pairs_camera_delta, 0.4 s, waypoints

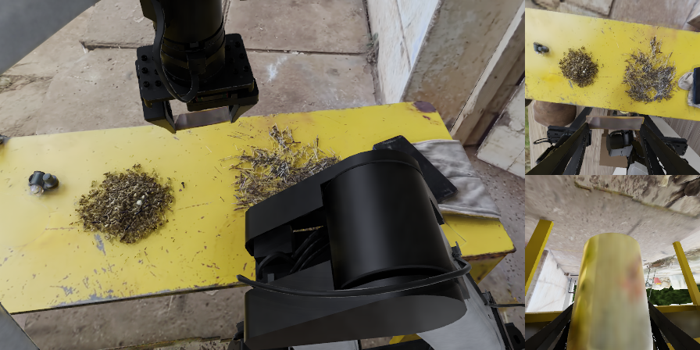R 16 223 655, -24 -9 97, -94 27 -20, 83. L -69 -65 460, -6 44 90, 97 -18 15, 66. Camera 556, 0 -62 -79

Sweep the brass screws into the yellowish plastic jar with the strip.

R: position x=-1 y=-1 z=+0 rotation rx=+0.1 ry=+0.0 rz=+0.0 grip=-14 | L: position x=-3 y=-2 z=-4 rotation rx=+0.6 ry=-0.2 rz=-0.7 grip=-12
